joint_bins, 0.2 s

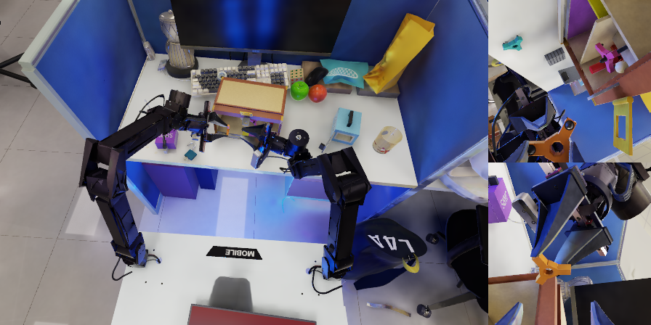R joints 22 116 54 69 -53 -81, 399 -7 166, 28 96 4, 7 -7 99, 43. L joints -16 108 80 -24 48 -106, 411 62 160, 20 -84 -51, 90 -5 42, 29. Camera -118 -21 908, 48 1 -88, 6 -100 2

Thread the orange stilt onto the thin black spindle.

128 128 128 128 128 128 128 128 128 128 128 128 128 52
